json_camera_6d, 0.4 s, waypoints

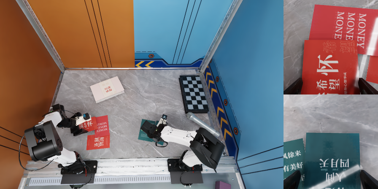R 115 237 997, 17 8 98, 92 33 -19, 93. L -372 200 1003, 48 28 83, 33 82 -47, 90. Camera 991, 2 -53 -85
{"right": {"position": [0.115, 0.237, 0.997], "rotation": [0.339, -0.941, 0.017, 0.925, 0.330, -0.191], "gripper": 0.093}, "left": {"position": [-0.372, 0.200, 1.003], "rotation": [0.816, -0.495, -0.298, 0.328, 0.821, -0.467], "gripper": 0.090}}

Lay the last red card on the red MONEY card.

{"right": {"position": [0.115, 0.237, 0.997], "rotation": [0.339, -0.941, 0.016, 0.924, 0.330, -0.191], "gripper": 0.094}, "left": {"position": [-0.364, 0.207, 1.002], "rotation": [0.789, -0.519, -0.328, 0.321, 0.804, -0.501], "gripper": 0.094}}
